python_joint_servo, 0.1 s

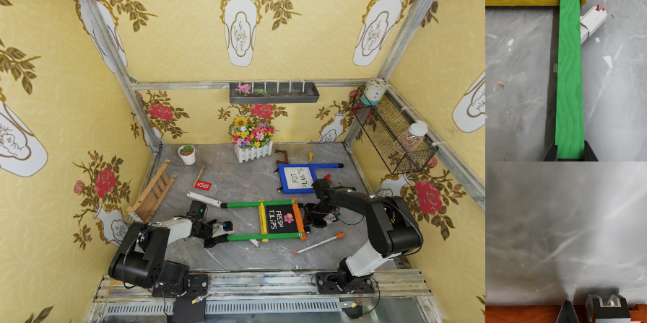R joints 8 93 46 -41 -18 95, 232 -211 18, -5 32 -94, -100 -7 3, 0. L joints -15 81 23 -18 42 70, 172 144 22, 2 -70 -72, -100 -3 1, 20. Camera -140 64 889, 65 0 -76, -1 -100 -1
right.servo_j([0.142, 1.625, 0.796, -0.719, -0.322, 1.662])
right.gripper.move(0.000)
left.servo_j([-0.261, 1.419, 0.401, -0.308, 0.730, 1.216])
left.gripper.move(0.020)

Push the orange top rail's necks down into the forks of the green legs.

right.servo_j([0.174, 1.624, 0.796, -0.680, -0.330, 1.696])
left.servo_j([-0.270, 1.417, 0.409, -0.317, 0.719, 1.207])
left.gripper.move(0.000)
